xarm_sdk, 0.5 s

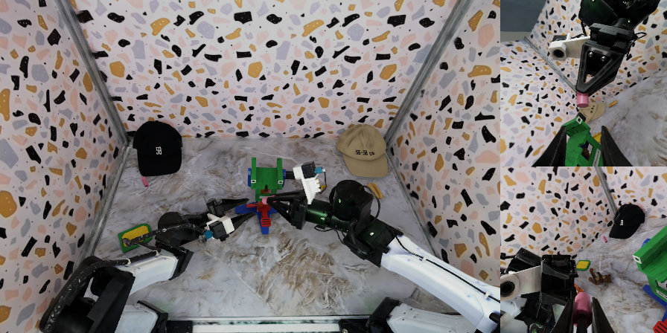R 241 -9 297, 41 90 -16, 75 -43 -49, 15. L 235 58 269, 27 -93 23, -66 -36 -66, 32. Camera -139 70 867, 65 -3 -76, -2 -100 3
right.set_servo_cartesian([241.0, -9.1, 296.5, -108.1, -58.7, -9.0])
right.set_gripper_position(142)
left.set_servo_cartesian([235.4, 57.9, 269.2, -70.5, -45.6, -178.1])
left.set_gripper_position(297)

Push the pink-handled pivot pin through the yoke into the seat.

right.set_servo_cartesian([241.9, -9.1, 293.7, -108.8, -58.4, -8.7])
right.set_gripper_position(0)
left.set_servo_cartesian([230.1, 59.9, 269.3, -68.8, -45.3, -178.6])
left.set_gripper_position(287)
